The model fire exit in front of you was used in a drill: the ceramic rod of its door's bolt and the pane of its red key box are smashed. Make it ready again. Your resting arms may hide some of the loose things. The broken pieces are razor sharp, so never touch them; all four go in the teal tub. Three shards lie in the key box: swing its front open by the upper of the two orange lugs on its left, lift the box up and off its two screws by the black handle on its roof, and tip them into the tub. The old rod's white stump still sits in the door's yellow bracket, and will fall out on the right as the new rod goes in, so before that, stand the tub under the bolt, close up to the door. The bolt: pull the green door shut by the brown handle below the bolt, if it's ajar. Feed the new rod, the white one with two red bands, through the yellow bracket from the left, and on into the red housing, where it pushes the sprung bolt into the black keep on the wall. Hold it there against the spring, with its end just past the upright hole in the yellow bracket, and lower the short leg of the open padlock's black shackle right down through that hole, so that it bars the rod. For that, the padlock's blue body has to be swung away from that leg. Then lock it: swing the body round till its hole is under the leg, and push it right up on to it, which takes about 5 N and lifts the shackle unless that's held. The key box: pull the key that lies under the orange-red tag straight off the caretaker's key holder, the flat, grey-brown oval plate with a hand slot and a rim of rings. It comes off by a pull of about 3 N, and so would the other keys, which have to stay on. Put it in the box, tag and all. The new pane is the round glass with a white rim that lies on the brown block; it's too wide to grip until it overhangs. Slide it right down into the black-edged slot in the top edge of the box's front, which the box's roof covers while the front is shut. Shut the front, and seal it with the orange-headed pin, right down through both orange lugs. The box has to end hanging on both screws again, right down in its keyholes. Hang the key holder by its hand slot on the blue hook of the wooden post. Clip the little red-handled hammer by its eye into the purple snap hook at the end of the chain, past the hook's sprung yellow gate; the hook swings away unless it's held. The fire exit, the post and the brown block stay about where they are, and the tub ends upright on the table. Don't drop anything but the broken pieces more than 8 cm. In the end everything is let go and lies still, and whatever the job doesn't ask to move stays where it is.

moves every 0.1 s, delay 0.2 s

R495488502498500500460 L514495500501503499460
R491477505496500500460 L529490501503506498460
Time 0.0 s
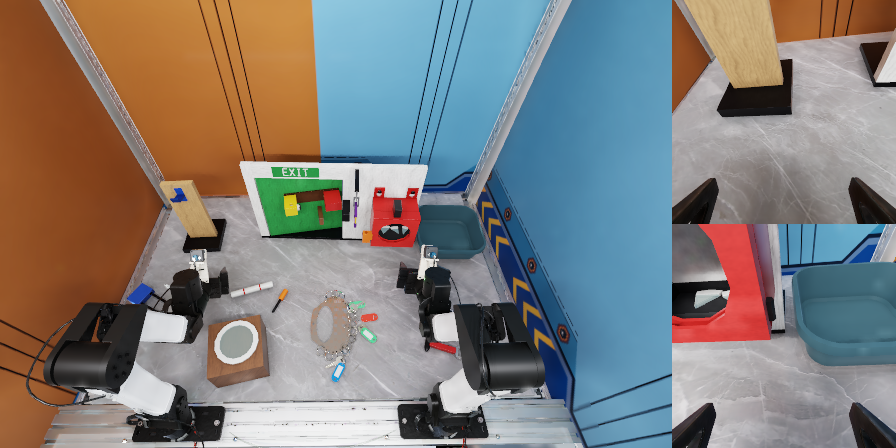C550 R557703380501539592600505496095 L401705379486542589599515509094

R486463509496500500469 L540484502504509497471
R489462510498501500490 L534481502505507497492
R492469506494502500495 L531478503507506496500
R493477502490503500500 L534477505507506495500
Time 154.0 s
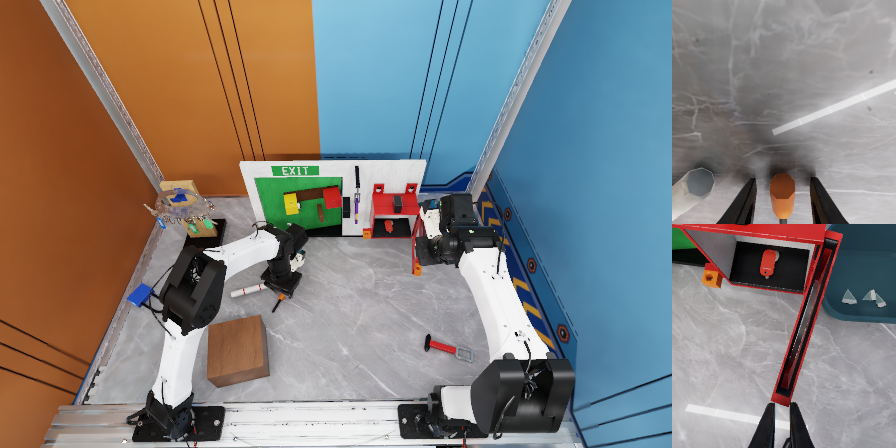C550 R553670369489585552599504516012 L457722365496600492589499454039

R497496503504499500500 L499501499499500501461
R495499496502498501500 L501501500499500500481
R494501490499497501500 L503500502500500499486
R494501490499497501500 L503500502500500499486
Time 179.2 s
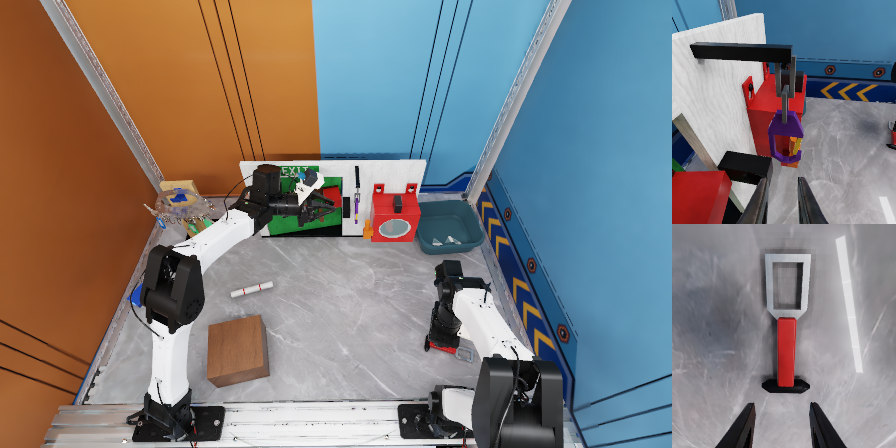C550 R564709327507600500469502405039 L496660400596523516516503401022

hold
hold
hold
L500500500500500500540
L500500500500500500540
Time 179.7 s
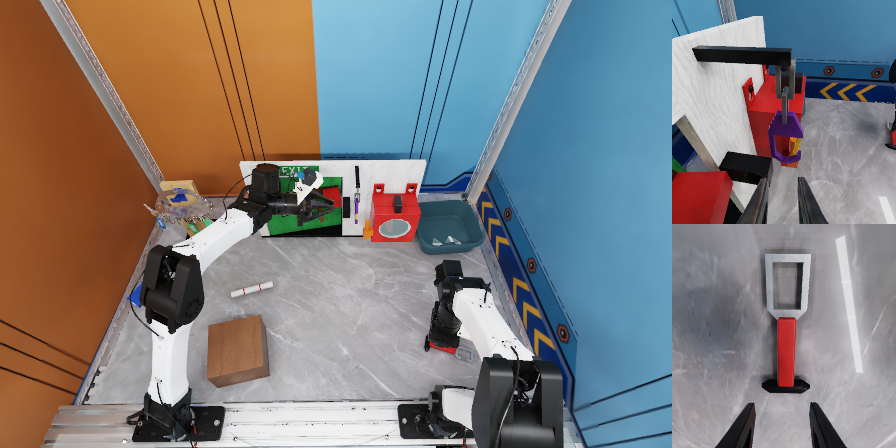C550 R564709327507600500469502405039 L496660400596523516516502401022

L500500501500500500522
hold
hold
hold
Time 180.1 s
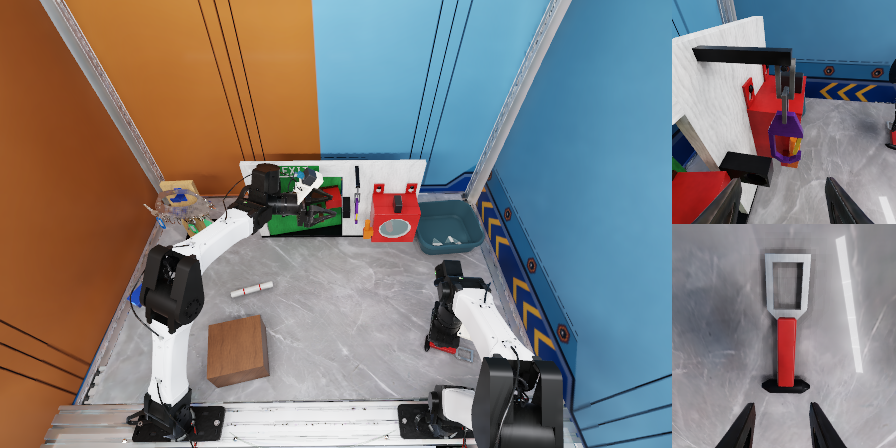C550 R564709327507600500469502405039 L496660400596523516516502401061

R502510499 L515503499
R503518497500501500500 L527505499
R503519497 L527506500499500500500
R503520501 L529506500
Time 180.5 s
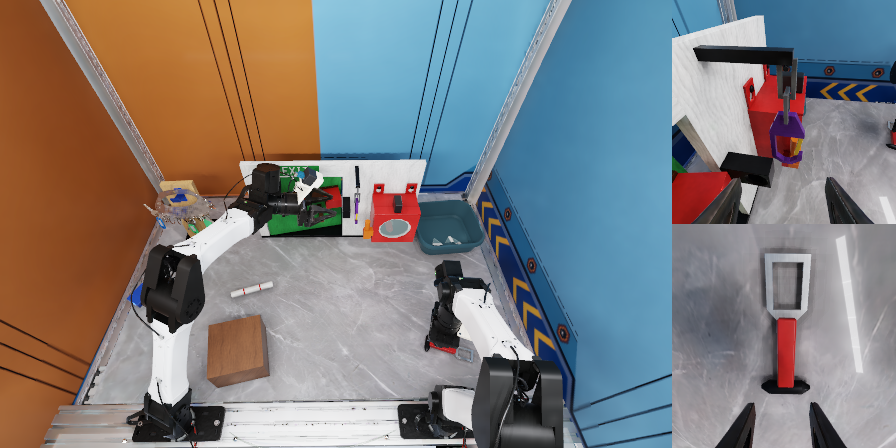C550 R564711326507600500469502405039 L498660401596523515515503401061

R503519505 L526503503
R503516504 L518499505500497499500
R503515504 L516499507500496499500
R503514505 L514500507500496499500
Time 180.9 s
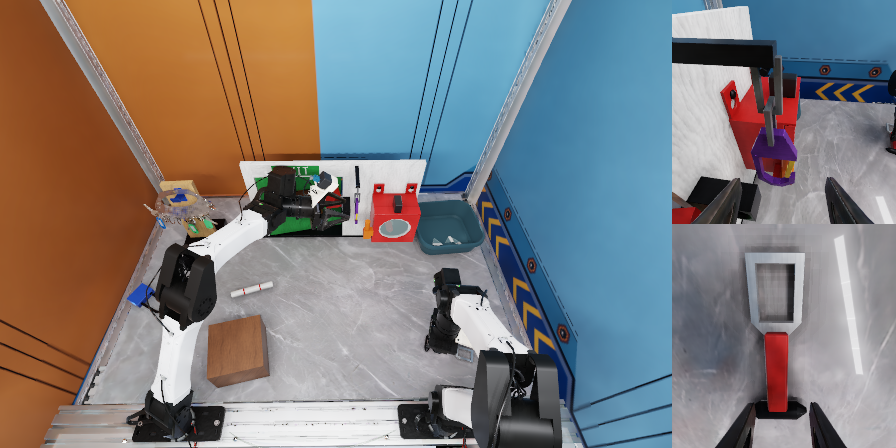C550 R564717325507600499469501405039 L507663400596524512512502401061

R502515503 L517500506501497499500
R502511502 L513499504
R502506503 L512498503
R502504503 L510497504
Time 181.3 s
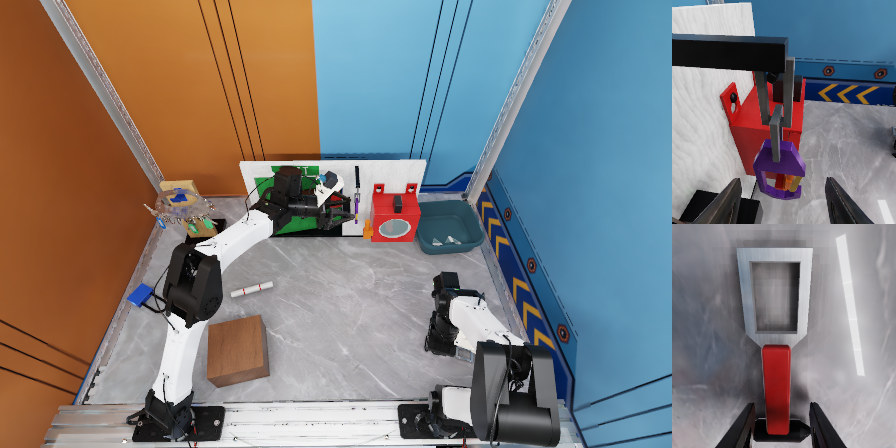C550 R564720326507600499469502405039 L510664401596524513513501401061

R502503502 L511497505501497499500
R501503500 L513499504
R501503499 L513501503
R501503499 L510500503
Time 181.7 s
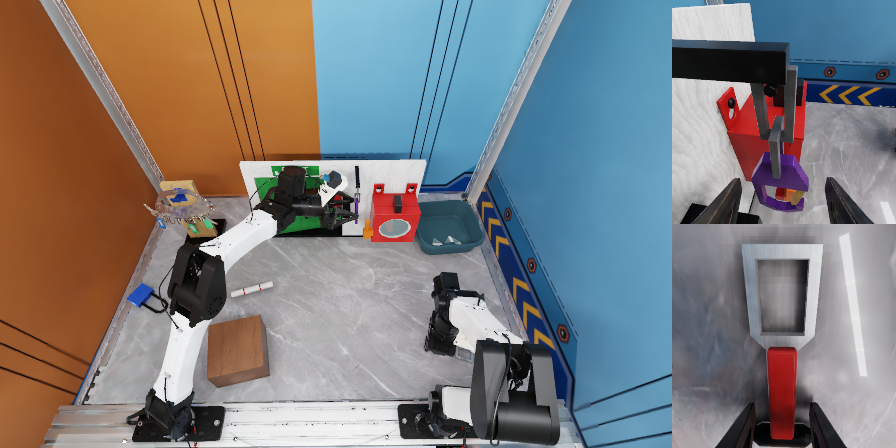C550 R565721326507600501469503405039 L513664402596524513513502401061

R501502499 L507498502
L504497503
L504497502
L504497502
